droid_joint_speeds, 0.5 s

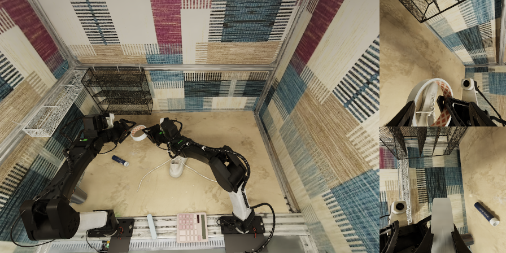R joints 46 116 85 19 -17 85, 394 161 225, 45 87 -21, -8 -20 -98, 20. L joints 1 76 66 -25 31 -47, 389 226 261, 70 -50 -50, 16 -58 80, 70. Camera -113 -64 884, 63 -1 -78, -2 -100 -1

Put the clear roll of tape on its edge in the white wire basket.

[-0.01, 0.18, -0.15, 0.87, 0.04, 0.44, 0.85, 0.03, -0.09, -0.34, 0.66, 0.08, -0.53, 0.24]
